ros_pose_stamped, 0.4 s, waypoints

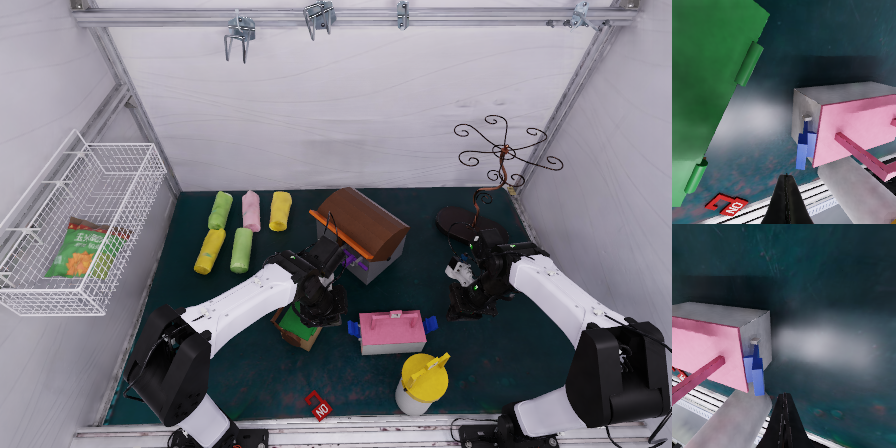R 243 -212 102, -2 37 -93, 3 -93 -37, 0. L 234 53 112, 2 -38 -92, 5 -92 38, 0. Camera -133 63 875, 65 -1 -76, -2 -100 0
right_pose: {position: {x: 0.2425, y: -0.2118, z: 0.1022}, orientation: {x: -0.982, y: -0.018, z: 0.005, w: 0.189}}
right_gripper: {position: 0.0000}
left_pose: {position: {x: 0.2336, y: 0.0534, z: 0.1118}, orientation: {x: 0.980, y: 0.027, z: 0.006, w: 0.196}}
left_gripper: {position: 0.0000}

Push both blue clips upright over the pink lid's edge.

right_pose: {position: {x: 0.2483, y: -0.1936, z: 0.0760}, orientation: {x: -0.981, y: -0.030, z: 0.003, w: 0.191}}
left_pose: {position: {x: 0.2318, y: 0.0380, z: 0.0762}, orientation: {x: 0.981, y: 0.025, z: 0.005, w: 0.191}}
